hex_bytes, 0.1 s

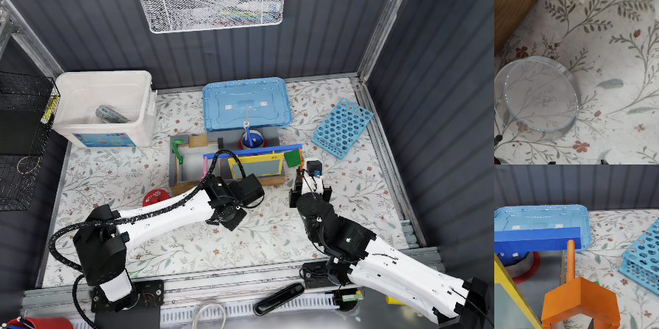R 136 721 347, -7 29 95, 100 1 7, 25. L -80 834 273, -5 98 22, 76 18 -62, 24. Camera 923, -2 89 46, 100 2 0

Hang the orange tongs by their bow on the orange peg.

81F80D8507FC7FC7FAC7B800800800800800800BCF
